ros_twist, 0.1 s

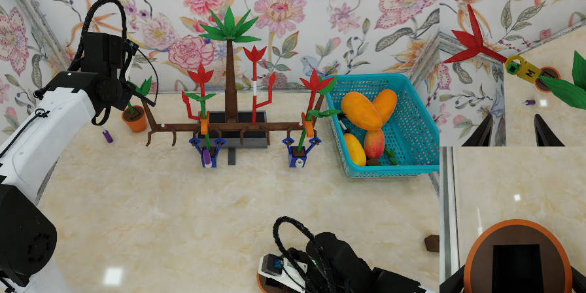R 125 -85 37, 16 67 -73, 97 -23 0, 76. L 520 320 251, 71 39 -59, -9 -78 -62, 47. Camera -2 -1 710, 59 7 -80, 4 -100 -5

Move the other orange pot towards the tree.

right_twist: {linear: {x: -0.011, y: -0.005, z: 0.013}, angular: {x: -0.06, y: 0.06, z: 0.00}}
right_gripper: {position: 0.070}
left_twist: {linear: {x: 0.004, y: 0.001, z: 0.000}, angular: {x: 0.00, y: 0.00, z: 0.00}}
left_gripper: {position: 0.048}
